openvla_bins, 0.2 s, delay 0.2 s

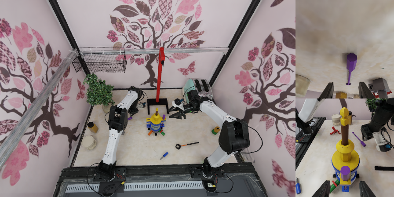R 152 100 798, -91 31 27, -5 -74 66, 42. L -144 124 980, -31 69 66, 44 72 -54, 35. Camera 894, -1 -65 -76

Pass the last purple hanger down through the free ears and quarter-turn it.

128 128 128 128 128 128 124 128 129 128 128 128 129 105
